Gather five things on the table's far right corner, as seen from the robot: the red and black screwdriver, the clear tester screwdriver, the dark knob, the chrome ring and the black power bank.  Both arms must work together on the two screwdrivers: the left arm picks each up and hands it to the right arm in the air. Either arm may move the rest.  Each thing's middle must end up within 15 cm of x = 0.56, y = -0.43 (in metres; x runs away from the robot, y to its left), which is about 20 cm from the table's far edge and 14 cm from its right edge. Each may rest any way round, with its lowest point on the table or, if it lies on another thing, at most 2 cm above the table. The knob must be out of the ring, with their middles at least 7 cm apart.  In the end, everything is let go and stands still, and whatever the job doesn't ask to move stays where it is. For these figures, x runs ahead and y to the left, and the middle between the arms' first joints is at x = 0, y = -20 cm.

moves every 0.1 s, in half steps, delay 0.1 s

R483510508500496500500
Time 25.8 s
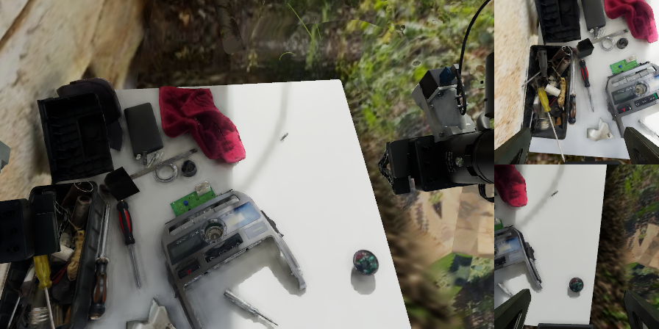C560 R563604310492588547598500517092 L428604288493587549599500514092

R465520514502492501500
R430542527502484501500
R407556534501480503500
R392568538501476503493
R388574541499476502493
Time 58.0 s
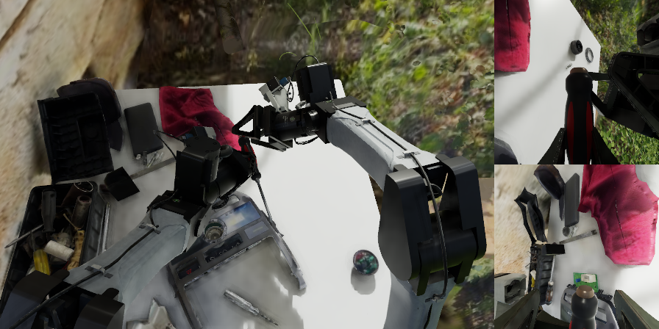C560 R499648352416552516555581521073 L504650339552549570555418516025

R492518488489504499500
R498514490492504498500
R498514490494502499500
R498514490494502499500
R499514488494502499500
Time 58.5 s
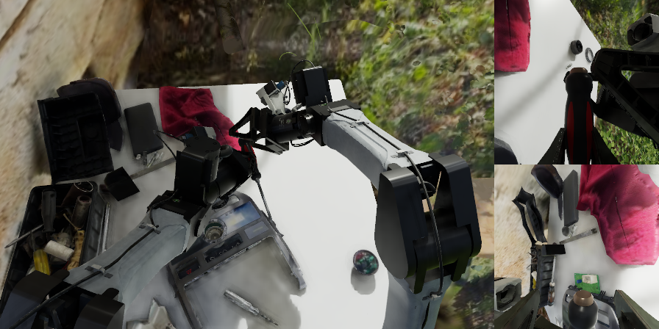C560 R498649352416552516555582518074 L504650339552549570555418516025

R498510490
R498504495
hold
hold
hold
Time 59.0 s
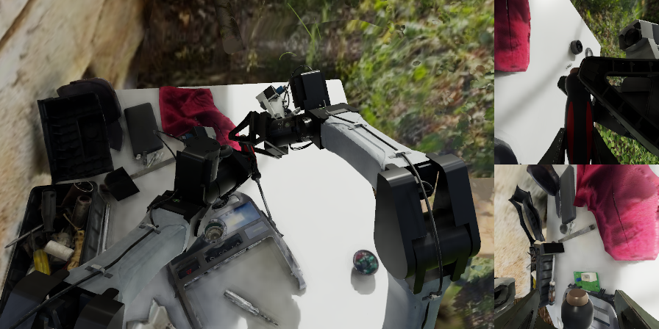C560 R497651350416553515555582515074 L504650339552549570555418516025

hold
R500496500
R500496500
R500496500501500498460
R500496500501500498460
R500494500502500501460
R500494500502498501465
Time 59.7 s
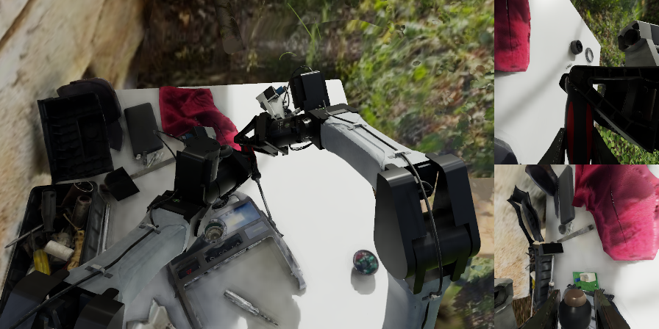C560 R497652350417553515555582515029 L504650339552549569555418516025

R502494501500500500476
R502496501503500499476
R502496501503500499476
R502496501
R502496501
R502496501
R502496501
R502496501
R502496501
R502496501
R502496501
R502496501
R502496501
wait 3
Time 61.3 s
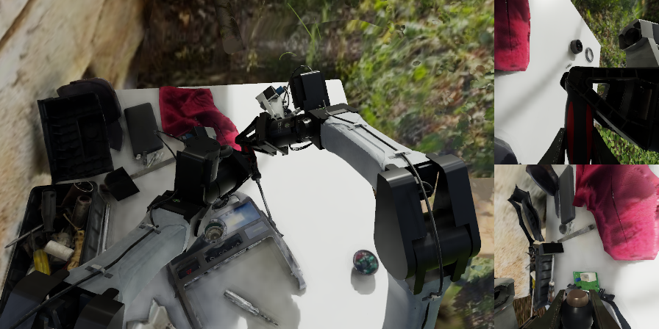C560 R497651350417553515555582516024 L504650339553549569555418516025

hold
L500500500500500500519
L500500500500500500519
L500500500500500500516
R496494498
R496494498496500505490
R496494498496500505490
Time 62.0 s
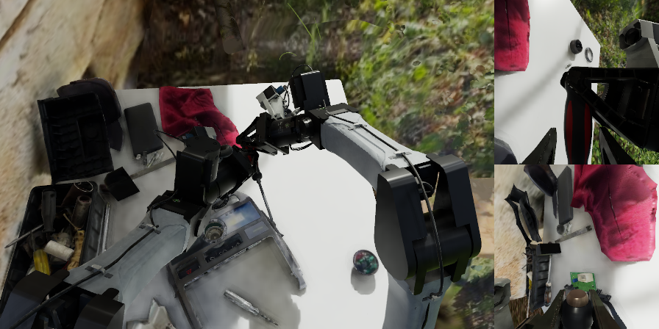C560 R498652351418555516557580517024 L504650339553549569555418516043

R496494498496500505490 L485486480
R496494498496500505490 L469474462
R516498508497502497490 L455462422494496504500
R537500519500506487490 L443464394485492509500
R576502546509512471490 L461490385470482517500
R611504575521518455490 L481516388461472526500
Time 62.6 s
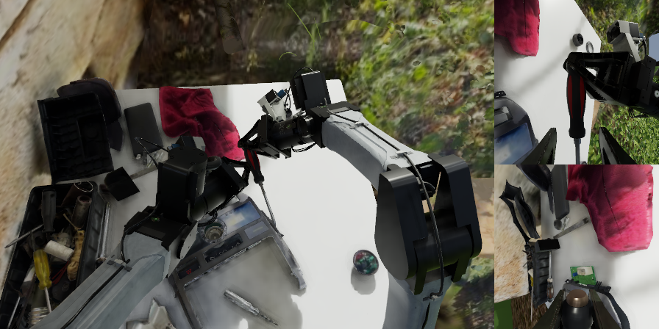C560 R500652349420558513559580511024 L499642325550554567557421521043

R640516593525522441490 L499540394452464533500
R651530597525522432490 L500544401449458534500
R656544596520522428490 L497524417456452533494
R662560593515522425490 L500510425463450532494
R666568590511524424490 L502520419461448533495
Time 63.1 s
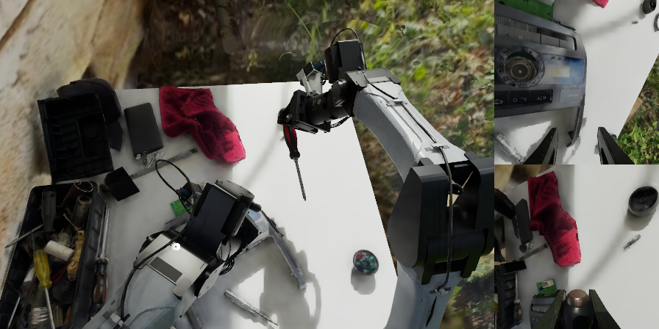C560 R525648363445578531583555509024 L499648298524586545569452554039

R671564588510524421490 L504534416457448535500
R671566583507524422490 L507552409461448533500
R672570582505524423490 L513558405464450530500
R641600561493518439490 L511560415474458523500
R611626540482512452490 L509558429481464518500
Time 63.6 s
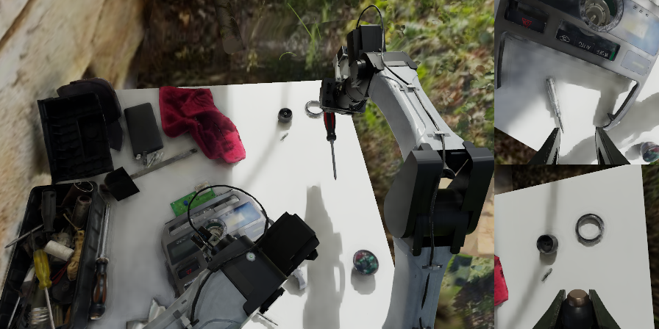C560 R553655379485589543598518497024 L502655276493598519562489577036

R572634520479506468490 L502546448485472513500
R548626511481502478490 L492544455485478513500
R532594508490500484490 L486538467488484512500
R526568510497500488490 L484534473490488511500
R524548509499500488490 L483530479490490511500
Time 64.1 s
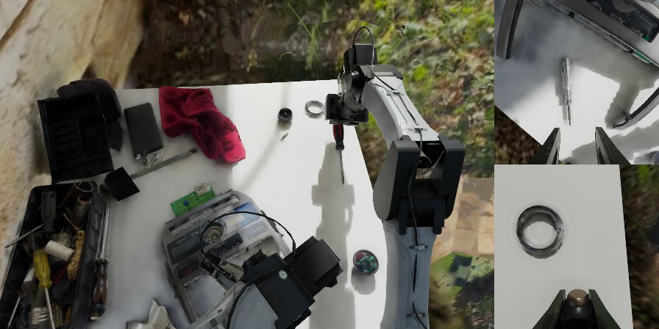C560 R562673383497593536600505494024 L505660269489598514553494584036

R524550496494500489490 L482528483490492511500
R524550491492502490490 L483526484490494511500
R524548491492502490490 L483526484490494511500
R523544493492502490490 L485522484491496509500
R523544493492502490490 L491512491496498505500
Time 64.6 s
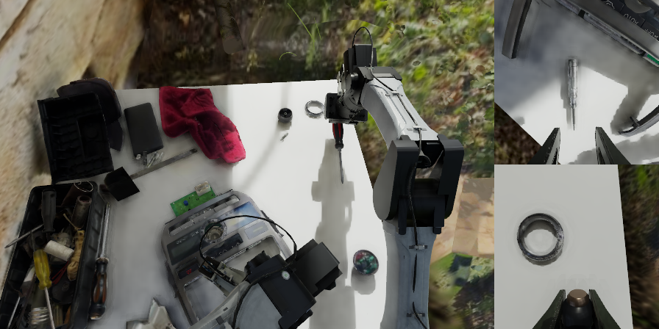C560 R562673384498593538600505494024 L504662268485598511551498586036

R520542494491502491490 L495504496
R513536495494500493490
R507520499
hold
hold
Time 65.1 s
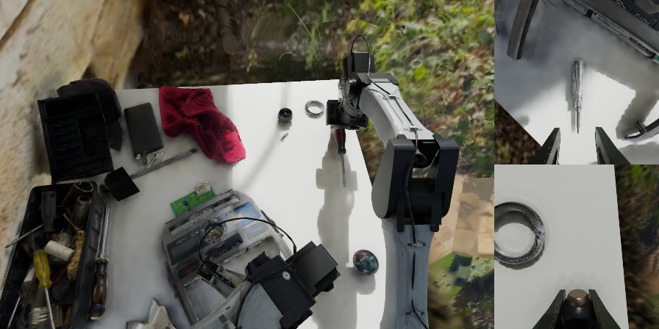C560 R565679383502594534600500493024 L503663267484598510550500586036

hold
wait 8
R498496499
R498496499499500502518 L499516502
R498496499499500502518 L499530502
R499468522508500502515 L498552504
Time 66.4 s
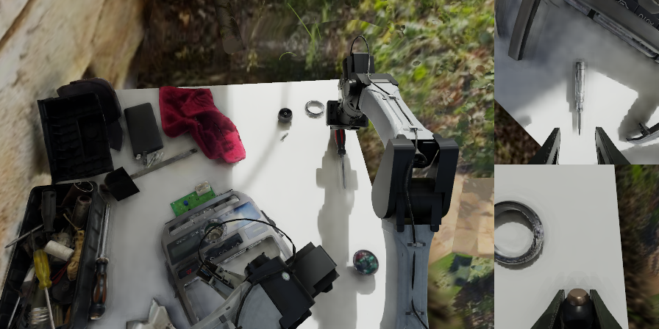C560 R565679383503594534600500493033 L502664266484598509550500586036

R499442539518500499500 L497568507
R499416530522500501500 L494568504
R498410508517500501500 L495560502
R478384477513494510507 L498542504
R457354456512488517507 L498530504
